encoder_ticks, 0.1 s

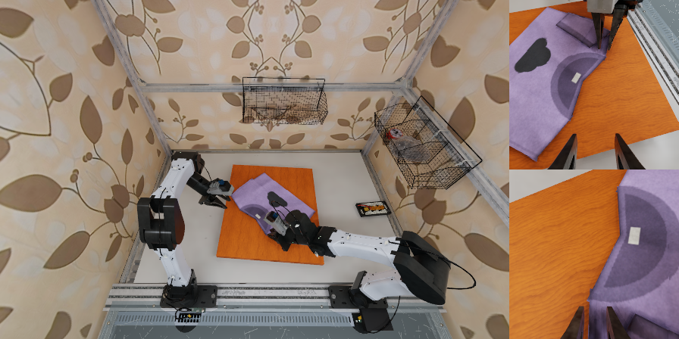R joints 53 81 36 3 -7 -2, 207 2 100, 33 66 -67, 86 -51 -8, 19. L joints -1 106 92 -93 45 113, 287 179 201, -23 -70 -68, -95 31 1, 33. Camera -124 60 913, 63 1 -78, 1 -100 -1
2647,2975,2453,2080,1965,2028,19,2033,3255,3097,994,2555,3332,33

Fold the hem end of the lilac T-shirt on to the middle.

2647,2976,2441,2083,1961,2024,14,2034,3254,3096,981,2555,3331,33
